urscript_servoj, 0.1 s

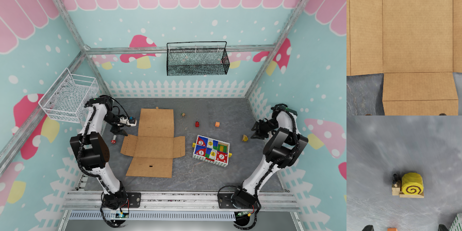R joints -32 119 100 -73 -19 79, 359 -469 84, 13 29 -95, -93 37 -2, 57. L joints 11 109 99 -86 24 106, 341 306 151, -2 -42 -91, -100 5 -1, 56. Camera -89 23 881, 59 1 -80, 1 -100 -1
servoj([-0.5651, 2.0842, 1.7533, -1.2816, -0.3235, 1.3750]) # right
rq_move(100) # right
servoj([0.2004, 1.8995, 1.7299, -1.5064, 0.4202, 1.8546]) # left
rq_move(101) # left

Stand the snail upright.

servoj([-0.5564, 2.0845, 1.6545, -1.1417, -0.3500, 1.4244]) # right
rq_move(60) # right
rq_move(104) # left
